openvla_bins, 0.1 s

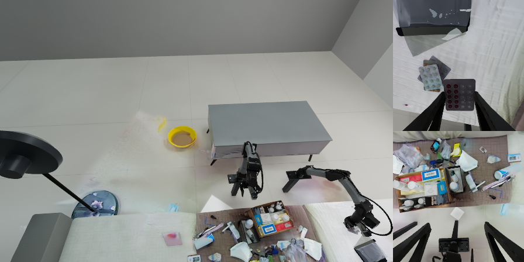R 370 447 1313, 3 93 37, -100 4 -2, 93. L 1138 701 1386, 8 80 60, -96 23 -17, 51. Camera 1601, 0 -65 -76

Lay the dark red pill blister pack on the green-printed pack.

128 128 128 128 128 128 255 139 127 129 129 128 128 126
